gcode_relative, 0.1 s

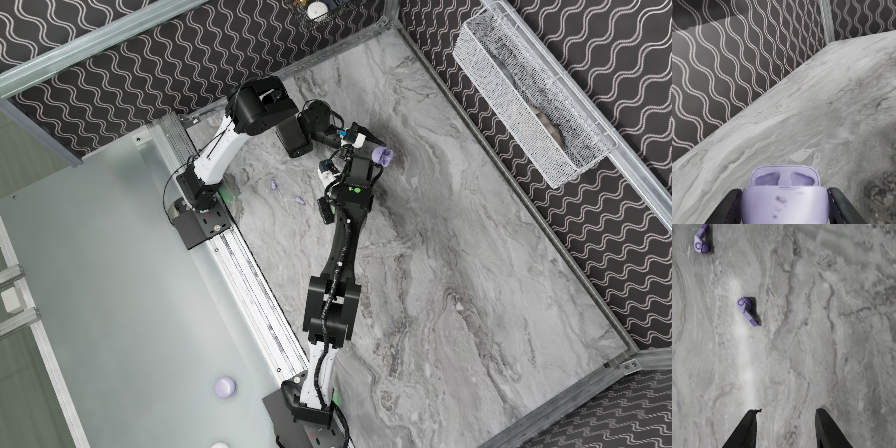R 274 105 81, -14 40 -91, 98 -10 -20, 34. L 456 174 77, 62 -78 -6, -77 -58 -28, 49. Camera 84 -261 1238, 15 26 -95, 87 -50 0

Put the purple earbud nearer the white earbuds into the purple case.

T1 G91 G1 X-3.1 Y5.1 Z-0.7 A1.1 B-1.0 C3.8 S34.8
T2 G91 G1 X0.0 Y0.0 Z0.0 A0.0 B0.0 C0.0 S6.0
